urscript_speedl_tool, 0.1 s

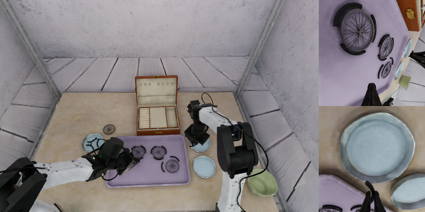R 180 816 469, -1 100 -4, 75 -2 -66, 7. L -92 806 374, 62 69 37, 59 -72 36, 0. Camera 869, 1 75 66, 100 -1 0

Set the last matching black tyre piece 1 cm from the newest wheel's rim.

speedl(in_tool([-0.134, 0.037, 0.002, -0.02, -0.02, 0.16]), a=5) # right
rq_move(247) # right
speedl(in_tool([0.000, 0.000, 0.000, 0.00, 0.00, 0.00]), a=5) # left
rq_move(255) # left
